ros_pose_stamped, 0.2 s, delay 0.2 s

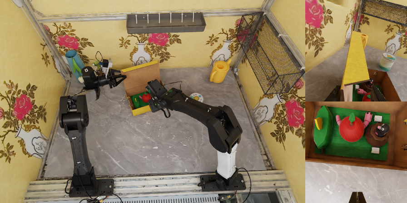R 385 -12 121, 47 18 -87, 40 -92 2, 0. L 543 164 187, 29 -96 0, -94 -28 20, 35. Camera -122 11 919, 55 0 -84, -3 -100 -2
right_pose: {position: {x: 0.3847, y: -0.0122, z: 0.1213}, orientation: {x: -0.945, y: -0.201, z: -0.255, w: 0.041}}
right_gripper: {position: 0.0000}
left_pose: {position: {x: 0.5427, y: 0.1636, z: 0.1872}, orientation: {x: 0.608, y: -0.362, z: 0.521, w: 0.477}}
left_gripper: {position: 0.0352}

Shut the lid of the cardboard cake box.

right_pose: {position: {x: 0.3697, y: -0.0110, z: 0.1415}, orientation: {x: -0.931, y: -0.226, z: -0.278, w: 0.061}}
left_pose: {position: {x: 0.5483, y: 0.1642, z: 0.1758}, orientation: {x: 0.613, y: -0.357, z: 0.521, w: 0.475}}
left_gripper: {position: 0.0362}
